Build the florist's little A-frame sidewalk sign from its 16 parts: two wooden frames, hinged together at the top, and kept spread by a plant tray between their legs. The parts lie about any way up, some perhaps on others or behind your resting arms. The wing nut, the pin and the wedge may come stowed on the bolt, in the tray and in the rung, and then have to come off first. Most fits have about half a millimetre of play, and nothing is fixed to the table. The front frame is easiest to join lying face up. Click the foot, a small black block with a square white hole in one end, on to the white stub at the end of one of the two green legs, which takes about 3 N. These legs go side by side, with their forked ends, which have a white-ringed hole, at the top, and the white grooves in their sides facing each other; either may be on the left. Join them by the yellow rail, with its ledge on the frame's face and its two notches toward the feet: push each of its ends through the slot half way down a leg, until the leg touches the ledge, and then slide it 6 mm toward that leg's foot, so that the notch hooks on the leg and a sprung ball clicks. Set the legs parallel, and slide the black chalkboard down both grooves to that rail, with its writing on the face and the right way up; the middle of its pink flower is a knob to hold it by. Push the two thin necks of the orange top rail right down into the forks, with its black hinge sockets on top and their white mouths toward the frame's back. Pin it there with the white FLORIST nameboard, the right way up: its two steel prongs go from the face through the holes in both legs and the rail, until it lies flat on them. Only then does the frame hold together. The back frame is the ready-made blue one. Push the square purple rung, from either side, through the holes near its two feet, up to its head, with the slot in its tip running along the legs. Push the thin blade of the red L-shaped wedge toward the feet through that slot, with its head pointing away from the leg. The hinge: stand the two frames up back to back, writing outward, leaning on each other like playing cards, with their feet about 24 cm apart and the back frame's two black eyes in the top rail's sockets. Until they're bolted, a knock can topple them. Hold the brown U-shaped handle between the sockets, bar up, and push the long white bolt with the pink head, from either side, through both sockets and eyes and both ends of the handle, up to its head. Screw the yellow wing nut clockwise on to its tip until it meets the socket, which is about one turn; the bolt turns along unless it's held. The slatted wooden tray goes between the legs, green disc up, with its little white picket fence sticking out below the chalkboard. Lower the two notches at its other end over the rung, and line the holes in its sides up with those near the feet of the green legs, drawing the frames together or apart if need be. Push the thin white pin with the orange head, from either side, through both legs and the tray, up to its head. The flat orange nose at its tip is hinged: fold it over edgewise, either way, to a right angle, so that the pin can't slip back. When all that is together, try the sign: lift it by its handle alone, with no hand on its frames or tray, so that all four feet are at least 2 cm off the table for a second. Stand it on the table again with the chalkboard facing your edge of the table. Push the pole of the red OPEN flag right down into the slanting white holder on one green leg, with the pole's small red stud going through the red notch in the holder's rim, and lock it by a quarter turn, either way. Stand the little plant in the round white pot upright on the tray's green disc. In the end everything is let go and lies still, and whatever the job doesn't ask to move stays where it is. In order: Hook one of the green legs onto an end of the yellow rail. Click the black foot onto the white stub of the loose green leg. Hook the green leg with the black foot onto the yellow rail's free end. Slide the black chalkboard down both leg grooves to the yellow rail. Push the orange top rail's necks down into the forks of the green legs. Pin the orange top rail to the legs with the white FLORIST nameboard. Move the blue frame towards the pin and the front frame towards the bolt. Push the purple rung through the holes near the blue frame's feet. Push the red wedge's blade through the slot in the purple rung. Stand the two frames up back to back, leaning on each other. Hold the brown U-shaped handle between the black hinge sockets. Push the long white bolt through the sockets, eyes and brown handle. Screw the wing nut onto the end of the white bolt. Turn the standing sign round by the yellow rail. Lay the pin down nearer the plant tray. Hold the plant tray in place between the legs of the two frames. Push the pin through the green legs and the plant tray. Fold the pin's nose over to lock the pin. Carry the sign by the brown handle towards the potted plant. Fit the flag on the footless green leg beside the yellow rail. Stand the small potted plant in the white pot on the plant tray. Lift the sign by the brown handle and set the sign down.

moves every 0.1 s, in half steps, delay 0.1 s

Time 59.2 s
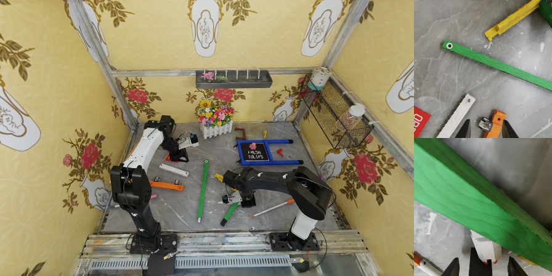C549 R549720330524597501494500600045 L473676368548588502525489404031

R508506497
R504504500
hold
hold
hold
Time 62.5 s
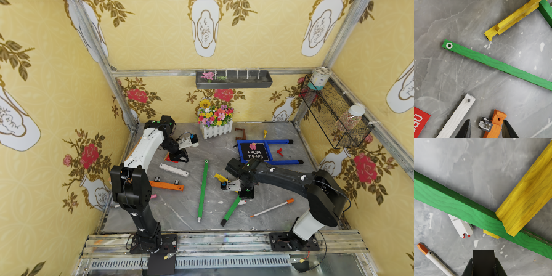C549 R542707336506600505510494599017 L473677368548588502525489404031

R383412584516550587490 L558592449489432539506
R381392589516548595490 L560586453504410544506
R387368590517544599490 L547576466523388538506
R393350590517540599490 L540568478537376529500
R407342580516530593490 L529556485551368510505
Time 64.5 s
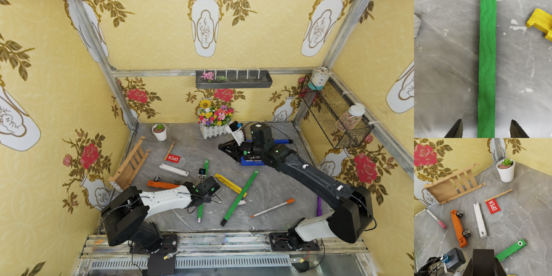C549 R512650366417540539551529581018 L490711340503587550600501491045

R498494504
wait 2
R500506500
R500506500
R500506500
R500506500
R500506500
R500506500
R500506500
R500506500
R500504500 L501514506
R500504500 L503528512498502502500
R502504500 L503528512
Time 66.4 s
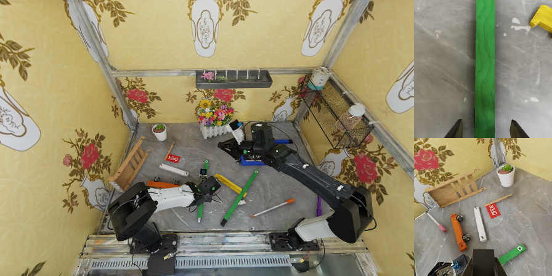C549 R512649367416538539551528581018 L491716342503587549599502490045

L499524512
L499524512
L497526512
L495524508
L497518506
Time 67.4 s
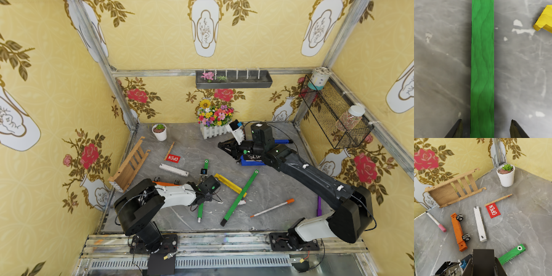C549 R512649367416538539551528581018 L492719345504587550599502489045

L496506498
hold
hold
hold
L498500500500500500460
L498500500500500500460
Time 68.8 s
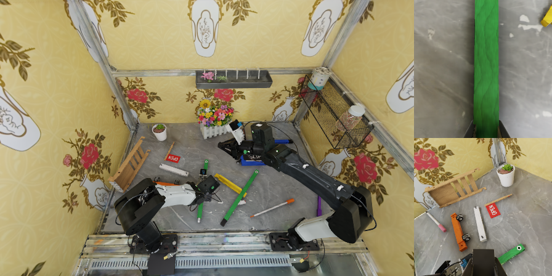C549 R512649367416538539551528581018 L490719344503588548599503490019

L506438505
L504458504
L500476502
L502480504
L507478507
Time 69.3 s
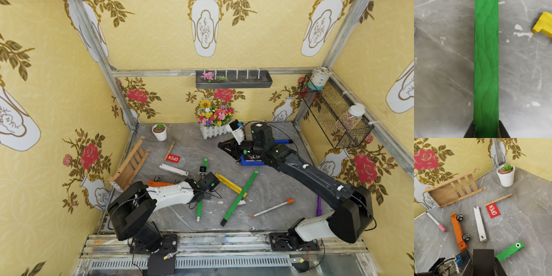C549 R512649367416538539551528581018 L490714344502588547599503490020

L509476507
L509478509504500496490
L507480507
L505488506
hold
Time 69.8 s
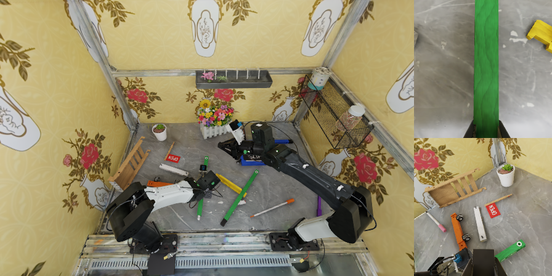C549 R512649367416538539551528581018 L491711345503587548599502490020

hold
hold
R500502500 L502478528509482483490
L507454556517462464490
L509430580524446448490
L514412591531438437490
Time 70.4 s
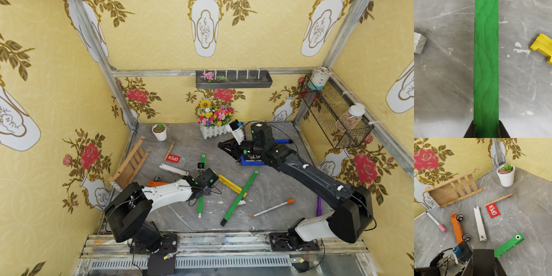C549 R512649367416538539551528581018 L490708349504586551600496499020

L509396600536432429490
L501386606537428422490
L491382603537428422490
L486380598537432422490
L476372592541434418490
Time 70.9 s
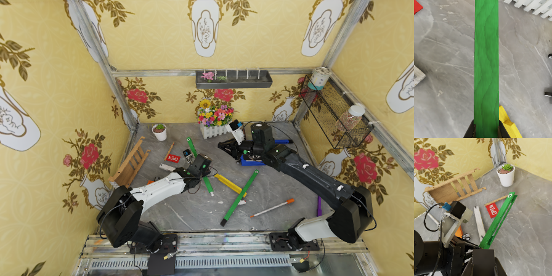C549 R512649367416538539551528581018 L489693364510573567586460531020

L466362591543434414490
L459358586545438414490
L459354578545444416490
L458358566545450418490
L453360558545452420490
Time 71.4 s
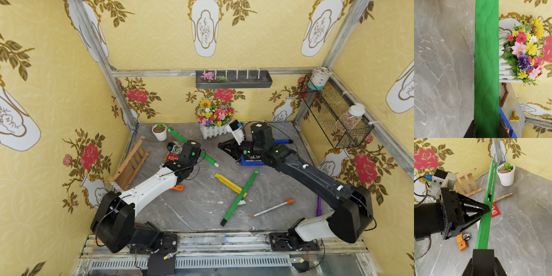C549 R512649367416538539551528581018 L481670381508550586537418544020

L469396541535466441490
L486430525527480462490
L499458512518492476490
L503470508513496485490
L503474506511496489490
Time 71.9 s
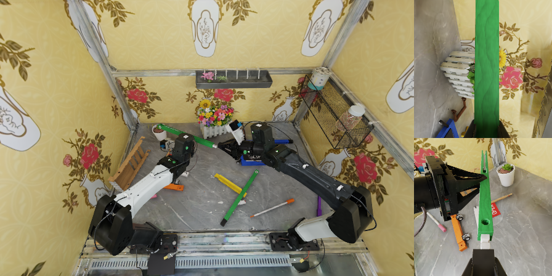C549 R512649367416538539551528581018 L476658387503537593508407537020

L503476506511498491490
L503478506509498493490
L502484504508500495490
L502490502
L502496500
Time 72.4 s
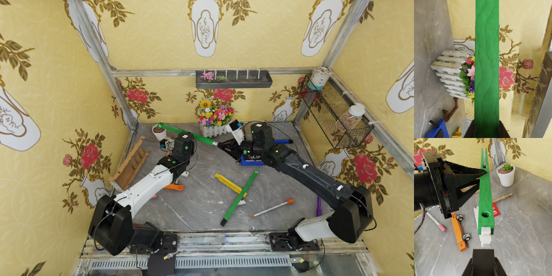C549 R512649367416538539551528581018 L476656388503533594504406533020

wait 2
L500504498
L500504498
L500504498
L500506500
L500506500
L500506500
L500506500
R494498505 L500506500
R493496509 L500506500
R491496513 L500506500
R493494513 L500506500
R493488509 L500506500
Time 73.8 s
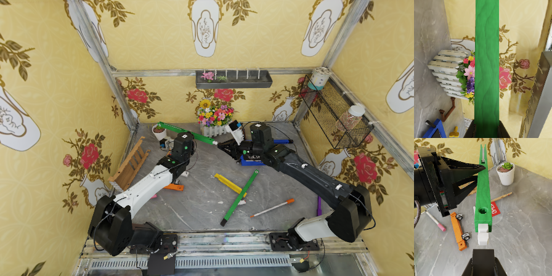C549 R511651367417539539551528581018 L476654388503532595503405531020

R495482506 L500506500
R495480506 L500506500
R497480506 L500506500
R497480506 L500506500
R497484506 L500504500
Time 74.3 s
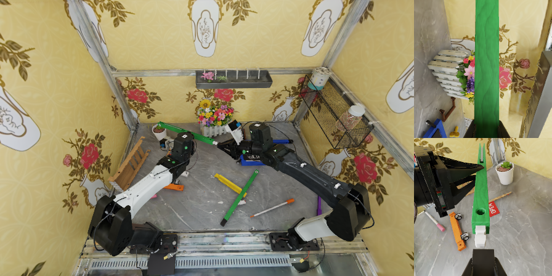C549 R511651368417539539551528581018 L476654388504532595503405531020

R498494504 L500504500
R498500502 L500504500
L500504500
L500504500
L500504500
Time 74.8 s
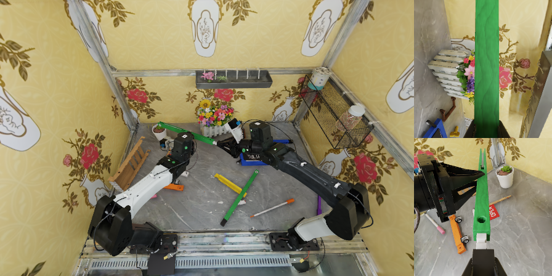C549 R510649368416538540551528581018 L476654388504532595503405532020

hold
R500502496
R500504496498502500490
R500504496
R502504498
R502504496
R500504496
R500504496
R499504494
R499504494
R499504494
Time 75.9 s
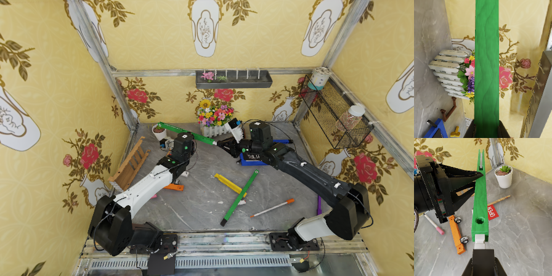C549 R511649369417538540552528581018 L476655388504532595503405532020

R502502496
hold
R502496498
R502496498
R502496498
R500494498
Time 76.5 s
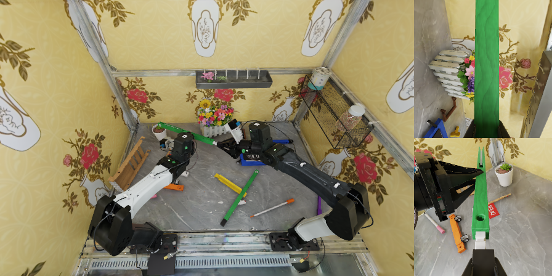C549 R511650368417539540552529580018 L476655388504532595503405532020

R498494496
R498496498
hold
hold
hold
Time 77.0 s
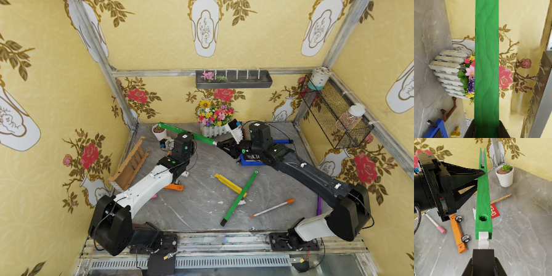C549 R510649368417538540552528581018 L476655388504532595504405532020

R496498502
R494500505
R490500505
R489502507
R487502509
R487504513
R489506513
R489506513
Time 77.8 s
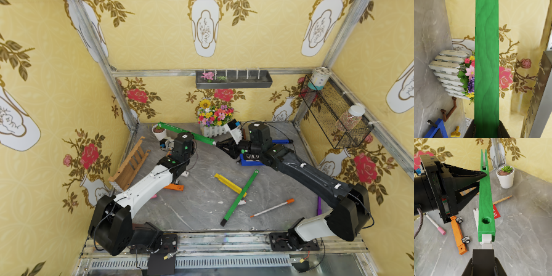C549 R510649368417538540552528581018 L476655388504532595504405532020

R491504511
R491504511
R491504511
R491504511
R493502511
R495500506 L504498498
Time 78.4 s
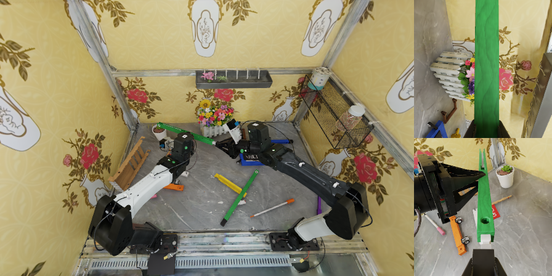C549 R509649368417538540552528581018 L475655388502532595504405532020

R498500504 L508498497
L508498497
R500496500 L504496498
R500496500
R500496500
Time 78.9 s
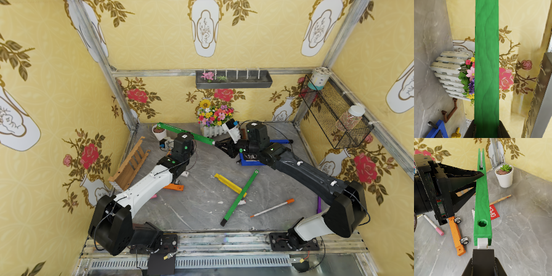C549 R508650369417538540552528581018 L475655388503532595503405532020

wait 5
R494498503500498502490 L514494497502506498490
R487502507 L528492494502512496490
R481502510 L539490491501516494490
R477504512 L545488488501520494490
R483504508 L537488491501516494490
R486504505 L535488491501516494490
R492502503 L526492494502512496490
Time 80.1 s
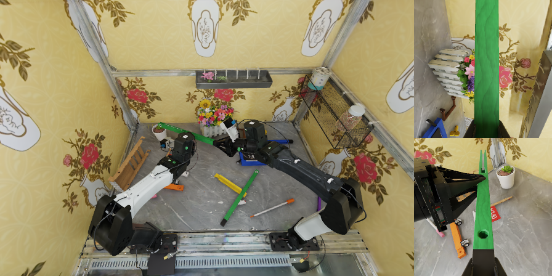C549 R506650370417538540552529581018 L477655388504532595503405532020

R496502500 L516494497500508498490
R498502500 L502498500500502500490
R502500500 L488500503500496502490
L490500503
L492500501
L496500500
L496500500
L494500501
L496500500
L496500500
L496500500
L496502500
R500504498 L496502500
R500502496
R500504496
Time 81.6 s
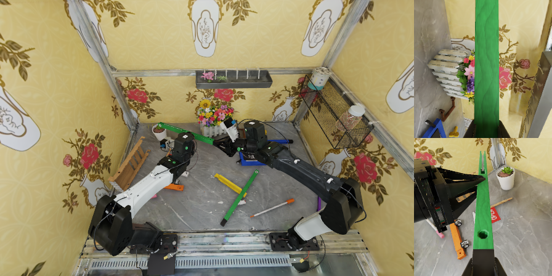C549 R506650371416537540551528581018 L476655388503532595502405532020

R502502496
R502502498
R502502498498500498522
R502502496498500498522
R502502496498500498519
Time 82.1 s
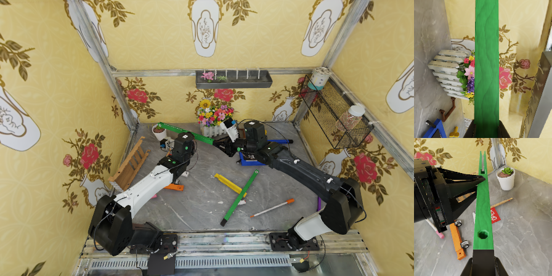C549 R506650371416537540551528581029 L476655388503532595503405532020

hold
R502502498
L500496502
R515496493
R527492488 L500496500
R530486481
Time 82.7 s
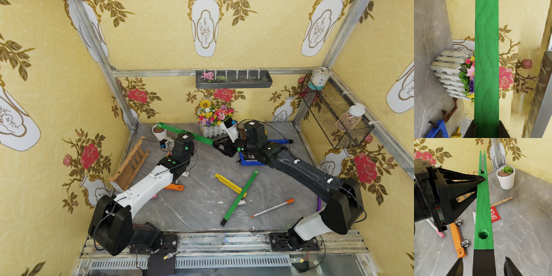C549 R507650370416538540551529581038 L476655388503532595504405532020

R529490483
R523502486
R519512488496498496500 L500496500
R517516488495498494500
R519512488
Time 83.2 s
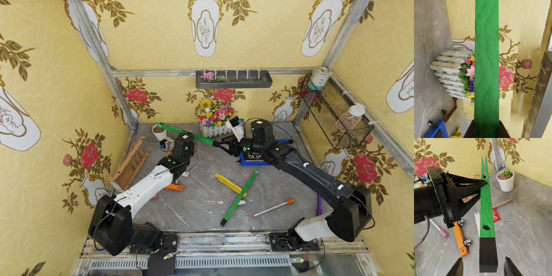C549 R511645368416536540551529581038 L476655388503532595504405532020

R519508488
R517508490
R511512493
R505514494
R504516496
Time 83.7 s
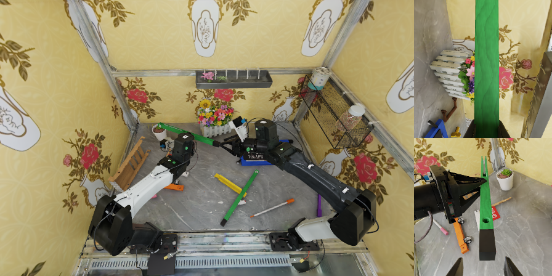C549 R514644367416536540551529581038 L476655388503532595503405532020

R504516496
R504514498
R504514498
R502510498
R502506498
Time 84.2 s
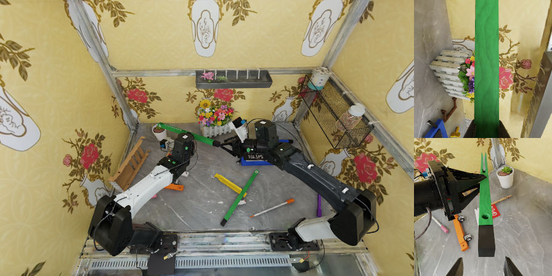C549 R514645366416538539551529581038 L476655388503532595503405532020

hold
hold
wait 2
R511540493499504492500 L513516487493510517490
R525578486501506484500 L526534474485522535490
R538618477502508476500 L542562450477538560490
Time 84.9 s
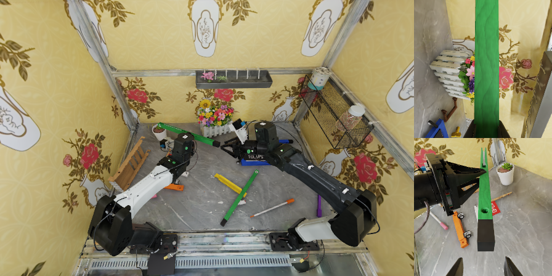C549 R515649364417540538551529581038 L476655387503533594506406533020

R546628478506510471500 L554586433469550579490
R550626476510508471500 L556598423467556587490
R554618477514508471500 L545604420466558589490
R556614473516506471500 L535608413468562593490
R558612471515506469500 L528608405468568595490
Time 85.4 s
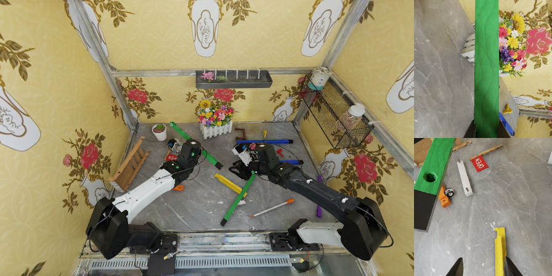C549 R526679355428558538559521578038 L485666377513549586552423536020

R559610467515504469500 L522602402470570593490
R561610465515504469500 L514596404472568589490
R559600465514502471500 L503594399474572589490
R557592467514502471500 L497594394474576591490
R533550487512500481500 L491586400475572582490
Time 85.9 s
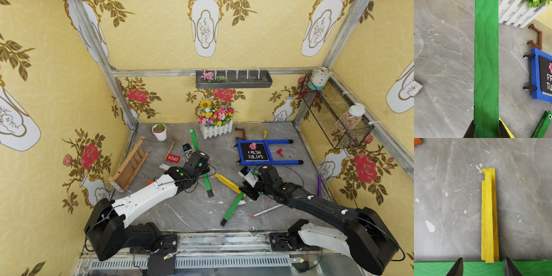C549 R539702344441570539562509578038 L490678362517566573589458517020

R512516503513500489500 L486576409476566574490
R497492516512500497500 L482558437483546554490
R495490516510502499500 L482542457487528537490
R495492512508502499500 L484530473492516523490
R497492512506502499500 L488524481493510517490
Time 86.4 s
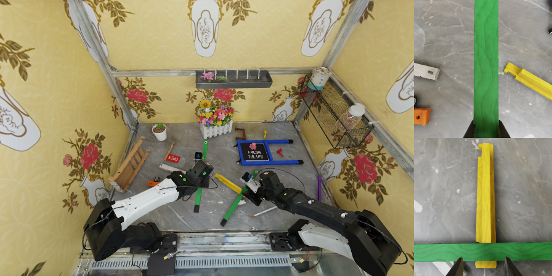C549 R544709341446573541562501578038 L490687350514579560599493486020

R497494508 L490522483493506513490
R497496506 L490522483493506513490
R496498504 L491520485495504510490
R498498504 L493516491497502506490
L496510496
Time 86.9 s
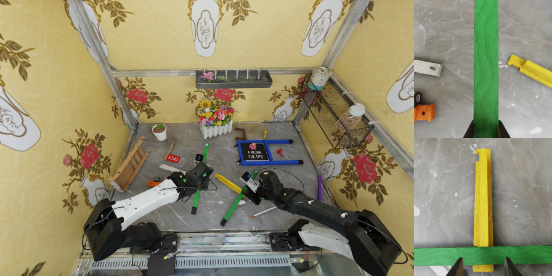C549 R543708342446572543562499578038 L489689347512581558598498482020

hold
hold
R498496502
R498496502
hold
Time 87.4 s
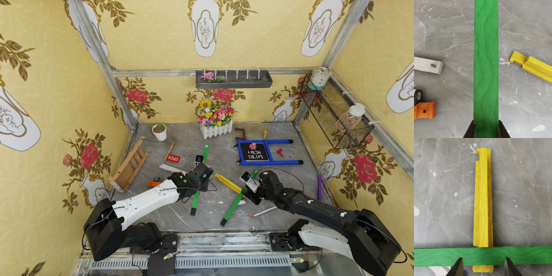C549 R543708342446572543562499578038 L489690347512581557598499482020

hold
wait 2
R493514507
R485526511
R483526514
R479520514
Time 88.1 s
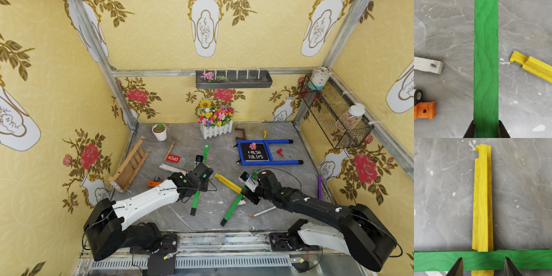C549 R542711343447574542562500578038 L488690347512581557598499482020

R481512516503502506500
R481514514
R487510509
R487508509
R487506509
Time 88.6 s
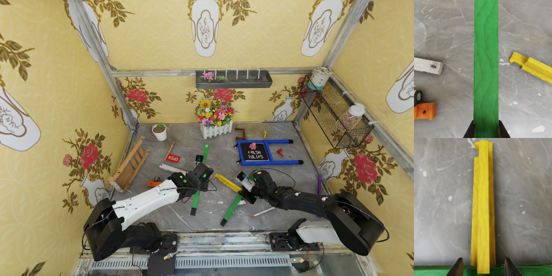C549 R540715345447574541562500578038 L489690347512581558598498482020

R487510509
R487510507
R489504507
R492500505
R494496505
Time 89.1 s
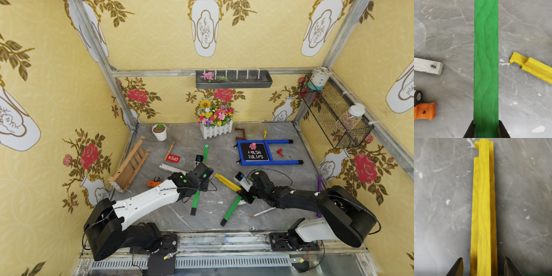C549 R538717346447574542562500578038 L489690347512581558598499482020

R496498502
hold
hold
hold
R498502498500500500461
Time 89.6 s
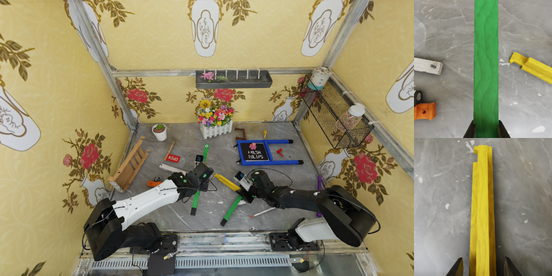C549 R537717347446573543562500578039 L489690347512581558598499482020

R500502498500500500461
R502502498500500500484
R502502498500500500491
R502502498500500500491
R502502498500500500491
R502480498
R502458498
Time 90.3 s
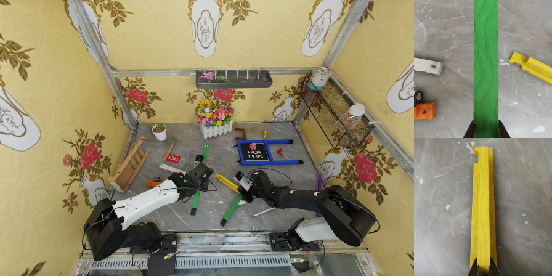C549 R537717347446572543562500578010 L489690347512581558598499482020

R502440498
R498428502
R496446502
R500472498
R503492494
